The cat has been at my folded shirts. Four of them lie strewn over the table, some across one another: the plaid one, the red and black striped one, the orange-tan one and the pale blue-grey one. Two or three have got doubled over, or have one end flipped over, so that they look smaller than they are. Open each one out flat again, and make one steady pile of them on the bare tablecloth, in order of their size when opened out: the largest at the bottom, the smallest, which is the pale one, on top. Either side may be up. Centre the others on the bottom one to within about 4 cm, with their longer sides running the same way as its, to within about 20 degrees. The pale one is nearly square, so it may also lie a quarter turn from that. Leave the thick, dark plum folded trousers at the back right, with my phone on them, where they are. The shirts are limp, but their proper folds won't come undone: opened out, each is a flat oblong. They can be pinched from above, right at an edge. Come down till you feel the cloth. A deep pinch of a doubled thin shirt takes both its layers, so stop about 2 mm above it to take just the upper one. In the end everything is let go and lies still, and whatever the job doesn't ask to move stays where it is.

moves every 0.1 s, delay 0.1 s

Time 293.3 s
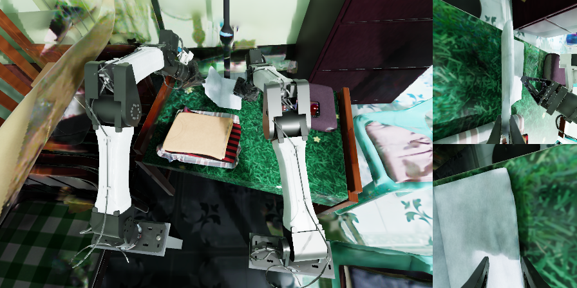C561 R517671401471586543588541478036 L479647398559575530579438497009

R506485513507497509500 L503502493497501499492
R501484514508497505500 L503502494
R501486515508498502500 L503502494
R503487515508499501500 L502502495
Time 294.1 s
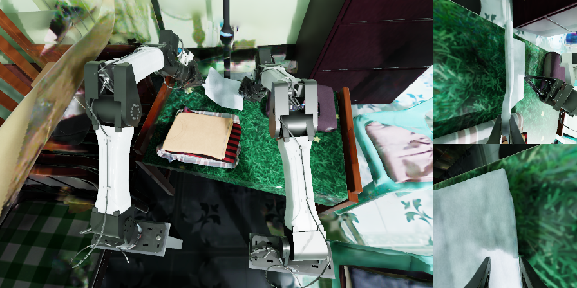C561 R518670400462583541584550478034 L479647397560575529578438498009

R504488514507500499500 L502502497
R501492510505500499500 L501501498
R498494506503499499500
R496498502
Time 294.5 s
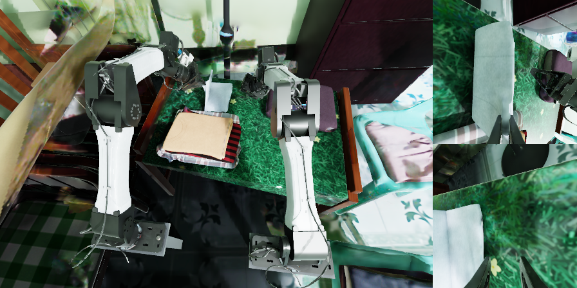C561 R520667404463580547584550481034 L479648395560575527578438499009

R497501499 L500499502
R498503498 L500499502
R499503498 L500499502
R499503498 L500499502
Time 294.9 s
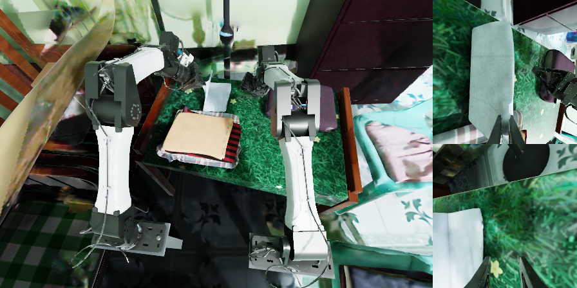C561 R520667405463580548585550482034 L479648395560575527578438499009

R499503498 L500498502
R500503498 L500498502
R500503498 L500498502
R500503498 L499498502
R500503498 L499498502
R500502498 L500498502
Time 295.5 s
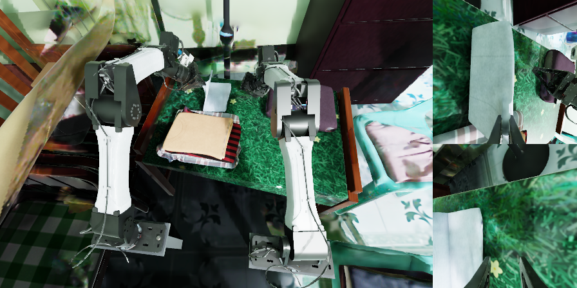C561 R520667404463580547585550482034 L479648396560575527578438499009

R500502499 L500498501
R500502499
L499498501
hold
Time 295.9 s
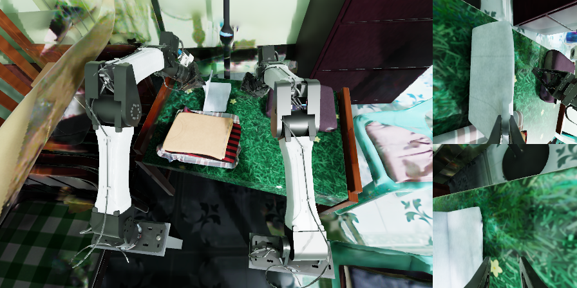C561 R520667404463580547585550481034 L479648396560575527578438499009

R486502500
R473503501501501500500
R458503502
R448503504
R458503504501503501500
R474505505501504501500
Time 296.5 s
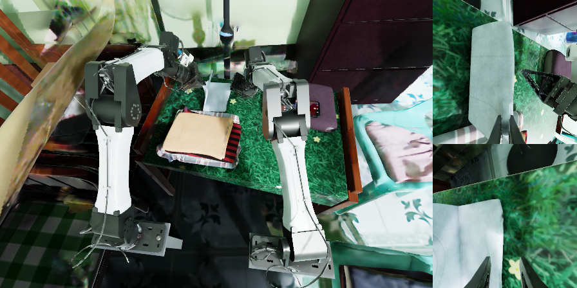C561 R505665404462579548586550485034 L479648396560575527578438499009

R492511503500505500500
R504513503499505500500
R507513503499504500500
R505513502499503501500
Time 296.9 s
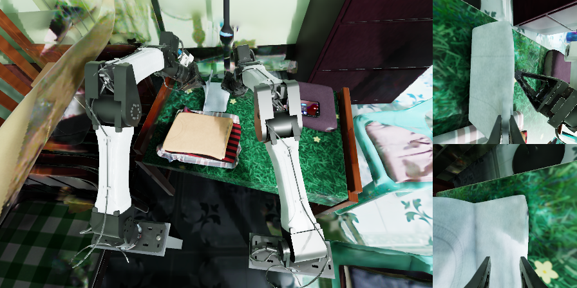C561 R501664404463579549585549484034 L479648396560575527578438499009

R505512502499503501500
R504512502499503501500
R504511501
R502507500
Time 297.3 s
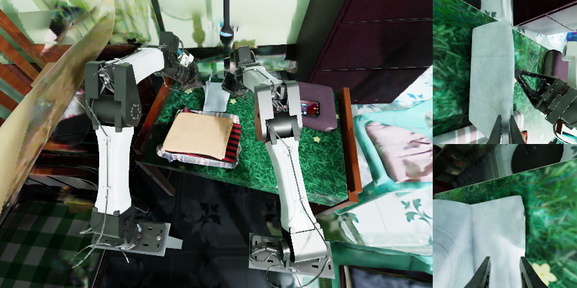C561 R502667405464580548585550482034 L479648396560575527578438499009

R501502501
hold
hold
hold
